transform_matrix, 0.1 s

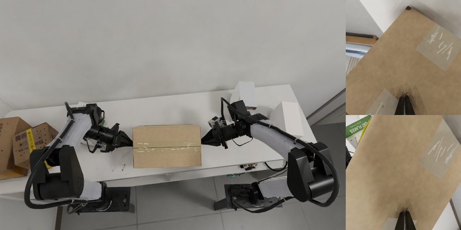R 203 -91 138, -15 88 -44, -43 -46 -77, 0. L 197 189 139, -13 -80 -59, 98 -2 -18, 0. Camera -83 45 920, 46 -3 -89, -3 -100 2
right matrix: 0.888 -0.435 -0.152 0.203 -0.074 -0.460 0.885 -0.091 -0.455 -0.774 -0.440 0.138; gripper: 0.000
left matrix: -0.133 0.983 -0.126 0.197 0.604 -0.020 -0.797 0.189 -0.786 -0.182 -0.591 0.139; gripper: 0.000

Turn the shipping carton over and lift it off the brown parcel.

right matrix: 0.853 -0.479 -0.208 0.202 -0.039 -0.455 0.889 -0.077 -0.521 -0.751 -0.407 0.140
left matrix: -0.242 0.959 -0.146 0.202 0.511 -0.002 -0.860 0.169 -0.825 -0.282 -0.489 0.144
